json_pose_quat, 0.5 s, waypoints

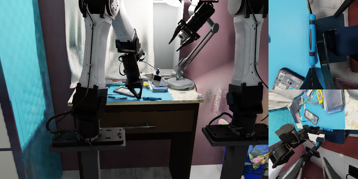R 330 -90 234, 0 65 -76, -27 -73 -63, 41. L 311 58 17, 7 -24 -97, -97 20 -12, 2. Camera -531 137 380, 93 -7 -37, -7 -100 1
{"right": {"position": [0.330, -0.090, 0.234], "rotation": [0.344, -0.929, 0.125, 0.046], "gripper": 0.041}, "left": {"position": [0.311, 0.058, 0.017], "rotation": [0.047, 0.623, -0.772, 0.118], "gripper": 0.002}}

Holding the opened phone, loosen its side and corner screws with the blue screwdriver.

{"right": {"position": [0.330, -0.089, 0.234], "rotation": [0.345, -0.929, 0.125, 0.046], "gripper": 0.040}, "left": {"position": [0.316, 0.061, 0.060], "rotation": [0.063, 0.627, -0.765, 0.134], "gripper": 0.000}}
